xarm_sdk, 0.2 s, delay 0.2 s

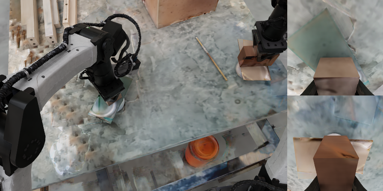R 403 -409 108, -2 -1 -100, -99 10 1, 40. L 349 73 73, -1 -1 -100, -88 -48 1, 51. Camera 2 1 718, 45 -5 -89, -13 -99 -2
right.set_servo_cartesian([403.2, -409.4, 108.4, 179.2, -0.8, -95.7])
right.set_gripper_position(361)
left.set_servo_cartesian([348.6, 73.4, 73.1, 179.4, 0.0, -61.3])
left.set_gripper_position(460)

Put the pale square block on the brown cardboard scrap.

right.set_servo_cartesian([403.3, -409.4, 108.4, 179.1, -0.9, -95.6])
right.set_gripper_position(296)
left.set_servo_cartesian([348.7, 73.5, 74.9, 179.4, 0.0, -61.3])
left.set_gripper_position(396)
